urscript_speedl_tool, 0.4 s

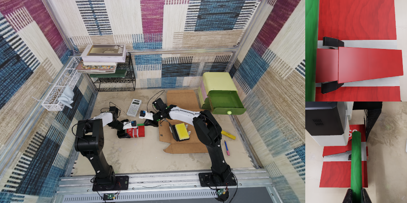R -71 805 448, -74 66 -8, -5 6 100, 13. L -190 863 418, 50 87 3, 5 0 -100, 79. Camera 883, -2 78 63, 100 3 0

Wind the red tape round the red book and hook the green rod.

speedl(in_tool([0.014, -0.001, -0.010, -0.03, 0.03, -0.03]), a=5) # right
rq_move(255) # right
speedl(in_tool([0.000, -0.001, -0.003, 0.00, 0.00, 0.00]), a=5) # left
rq_move(154) # left
